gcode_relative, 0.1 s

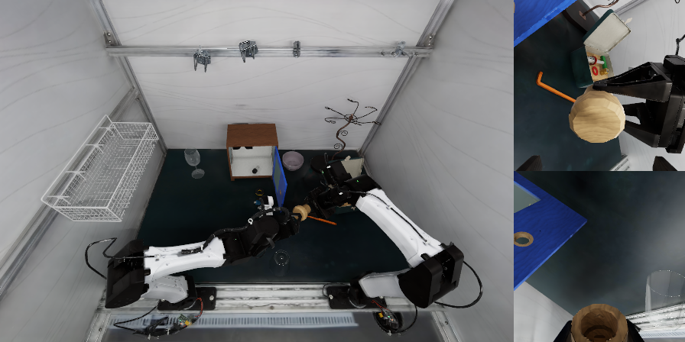R 256 -129 201, 18 47 -86, -78 -47 -42, 37. L 199 -58 228, 62 -70 -36, -15 -55 82, 80. Camera -130 65 883, 64 -1 -77, -1 -100 1

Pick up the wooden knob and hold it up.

T1 G91 G1 X0.0 Y0.0 Z0.0 A0.0 B0.0 C0.0 S0.0
T2 G91 G1 X5.8 Y-6.9 Z-1.4 A-0.6 B-0.3 C-0.3 S79.5
